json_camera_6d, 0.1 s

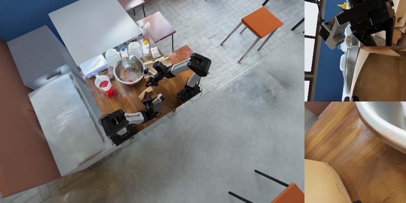R -42 -124 1143, -75 55 36, -7 -61 79, 0. L -41 -61 1051, -20 -88 44, 20 40 89, 5. Camera 1128, 0 -30 -95
{"right": {"position": [-0.042, -0.124, 1.143], "rotation": [-0.652, -0.569, -0.501, -0.072, -0.611, 0.789], "gripper": 0.000}, "left": {"position": [-0.041, -0.061, 1.051], "rotation": [0.958, -0.270, -0.099, 0.205, 0.400, 0.894], "gripper": 0.005}}

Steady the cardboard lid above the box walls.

{"right": {"position": [-0.042, -0.124, 1.143], "rotation": [-0.653, -0.569, -0.499, -0.073, -0.610, 0.789], "gripper": 0.000}, "left": {"position": [-0.043, -0.060, 1.056], "rotation": [0.962, -0.266, -0.063, 0.169, 0.394, 0.904], "gripper": 0.000}}
